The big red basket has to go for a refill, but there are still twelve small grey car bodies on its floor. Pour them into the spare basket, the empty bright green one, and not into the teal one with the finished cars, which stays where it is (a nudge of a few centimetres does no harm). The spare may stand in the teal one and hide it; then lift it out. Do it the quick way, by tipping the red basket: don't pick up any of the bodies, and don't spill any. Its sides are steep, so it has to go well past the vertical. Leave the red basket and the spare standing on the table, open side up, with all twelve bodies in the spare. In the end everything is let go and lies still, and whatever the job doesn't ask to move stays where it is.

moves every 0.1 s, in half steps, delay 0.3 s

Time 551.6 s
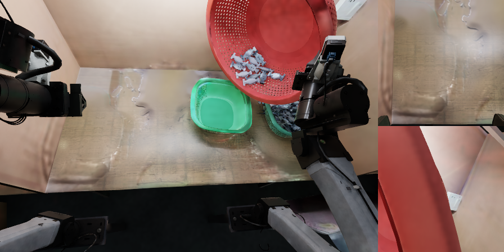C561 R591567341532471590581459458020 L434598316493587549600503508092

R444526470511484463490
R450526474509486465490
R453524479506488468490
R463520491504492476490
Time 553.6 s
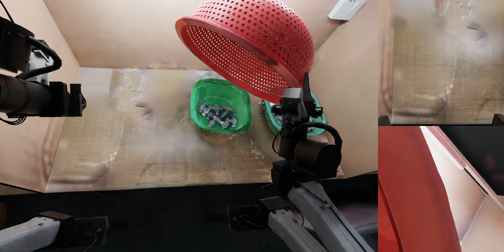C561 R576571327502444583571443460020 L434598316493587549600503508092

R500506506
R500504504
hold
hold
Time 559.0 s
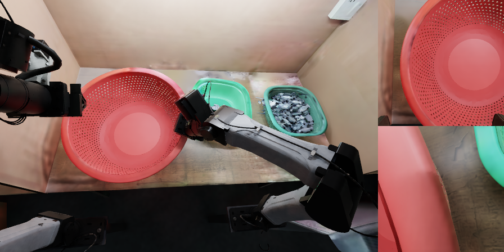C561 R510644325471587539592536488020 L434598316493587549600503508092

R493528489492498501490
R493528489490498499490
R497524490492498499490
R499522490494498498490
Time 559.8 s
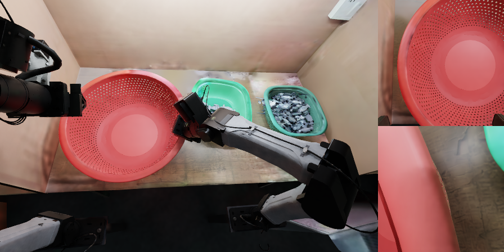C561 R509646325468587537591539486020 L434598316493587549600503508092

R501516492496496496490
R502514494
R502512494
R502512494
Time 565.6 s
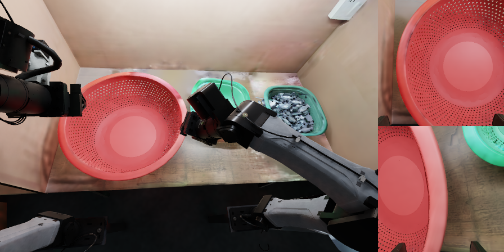C561 R516627315468588535591538486059 L434598316493587549600503508092

hold
hold
hold
hold
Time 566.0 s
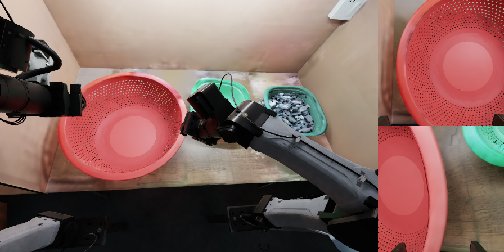C561 R516627315468588535591538486059 L434598316493587549600503508092

hold
hold
hold
hold
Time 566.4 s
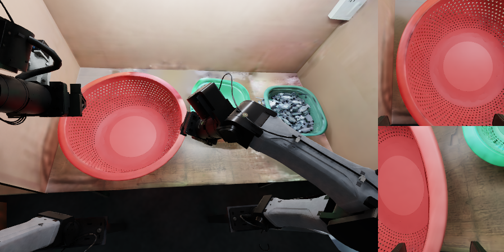C561 R516627315468588535591538486059 L434598316493587549600503508092

done
